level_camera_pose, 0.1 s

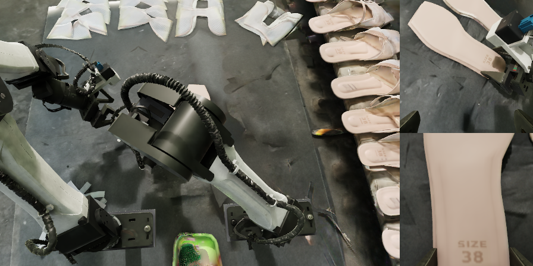R -96 721 216, 1 88 48, 100 -4 5, 69. L -231 599 264, 64 77 6, 51 -36 -78, 93. Camera 749, 3 95 30, 100 -3 0
R476680304501588548600496505069 L442650316564577506551464422093

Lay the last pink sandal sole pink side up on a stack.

R475680305499587550600499504054 L442650316563577507551465421094
